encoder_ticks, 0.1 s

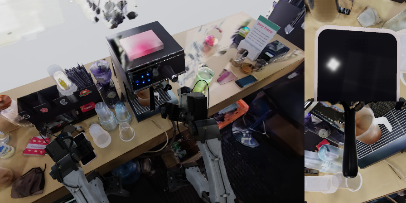R joints 5 55 73 -58 -24 25, 251 -140 328, 66 47 -59, 8 -82 -56, 92. L joints 37 36 46 -68 16 -1, 156 290 180, 56 8 -82, 48 -84 24, 79. Camera -105 -42 959, 54 -4 -84, -9 -100 -1
2103,2679,2878,1387,1770,2328,92,2472,2459,2566,1270,2227,2032,79

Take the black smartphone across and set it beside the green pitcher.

2194,2603,2760,1531,1725,2546,92,2471,2420,2670,1217,2372,1909,39
